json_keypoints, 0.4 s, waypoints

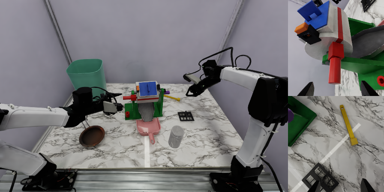R 444 -290 152, 38 40 -83, 70 -71 -2, 52. L 318 128 194, 58 -78 -21, -42 -7 -90, 61. Camera -176 7 636, 77 -1 -64, 0 -100 1
{"right": {"points": [398.9, -338.2, 252.3, 419.4, -264.7, 153.0, 469.5, -315.7, 151.4]}, "left": {"points": [247.8, 222.1, 219.4, 300.8, 125.0, 157.8, 334.9, 131.0, 230.9]}}

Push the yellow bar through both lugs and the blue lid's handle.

{"right": {"points": [467.9, -382.1, 140.6, 479.7, -286.8, 60.1, 542.1, -322.7, 58.9]}, "left": {"points": [247.8, 222.1, 219.3, 301.2, 125.0, 158.4, 334.7, 130.9, 230.7]}}
